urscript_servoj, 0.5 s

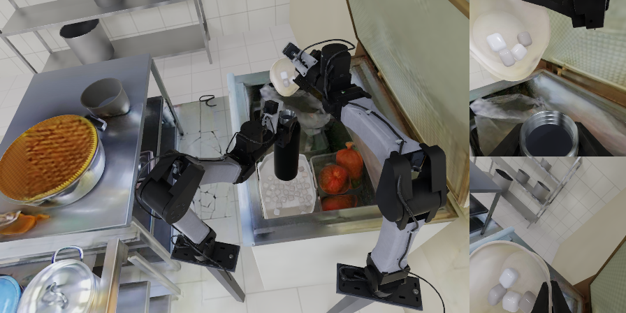R joints 26 104 93 1 -7 -40, 506 22 510, 82 54 -18, 53 -60 60, 4. L joints -28 86 36 47 0 -4, 396 42 384, 88 -47 -6, -47 -88 6, 51. Camera -203 -19 1044, 53 24 -81, 21 -97 -14
servoj([0.4602, 1.8084, 1.6229, 0.0133, -0.1221, -0.6929]) # right
rq_move(243) # right
servoj([-0.4807, 1.4969, 0.6299, 0.8172, 0.0078, -0.0776]) # left
rq_move(112) # left

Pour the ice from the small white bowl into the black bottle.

servoj([0.5013, 1.6270, 1.3877, 0.1066, -0.1034, -0.7852]) # right
rq_move(255) # right
rq_move(171) # left
